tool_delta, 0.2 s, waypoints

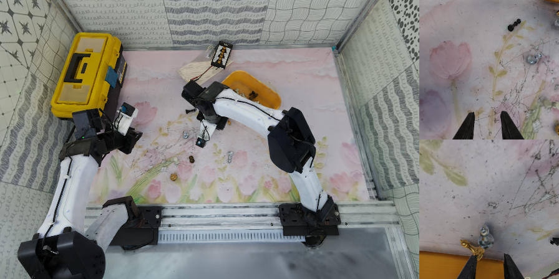R 8 776 372, 9 97 21, -90 -1 44, 27. L -265 707 299, 32 77 55, 87 -1 -49, 27. Camera 838, -1 93 36, 100 2 0

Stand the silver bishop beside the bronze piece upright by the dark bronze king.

R502499513502501499499 L501499500500500501501
